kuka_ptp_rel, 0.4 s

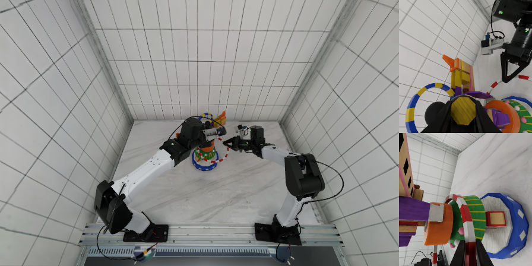R joints 17 105 63 7 -53 39, 422 -88 155, 34 87 -35, 23 -44 -87, 11. L joints -40 84 78 -15 -2 48, 362 3 337, 73 -58 -36, -62 -35 -70, 22. Camera -129 61 893, 65 0 -76, 0 -100 0

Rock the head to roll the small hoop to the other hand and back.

R: PTP_REL {A1 0.20, A2 0.32, A3 -0.34, A4 1.88, A5 0.13, A6 0.70}
R: GRIP(7.2)
L: GRIP(0.0)
